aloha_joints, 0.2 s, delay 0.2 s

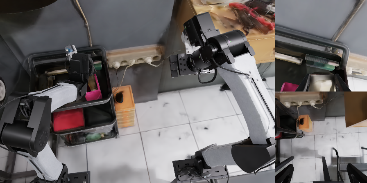R joints 17 78 97 -83 8 13, 279 -210 309, 46 1 -89, 3 -100 1, 94. L joints -18 100 55 16 -20 -27, 480 175 140, 88 7 -47, 20 -95 24, 43. Camera -121 18 848, 52 -8 -85, -12 -99 2
[-0.313, 1.753, 0.954, 0.282, -0.344, -0.472, 0.46, 0.289, 1.363, 1.699, -1.450, 0.131, 0.226, 1.00]

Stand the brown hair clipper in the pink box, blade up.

[-0.316, 1.739, 0.952, 0.286, -0.333, -0.482, 0.41, 0.289, 1.363, 1.699, -1.450, 0.131, 0.226, 1.00]
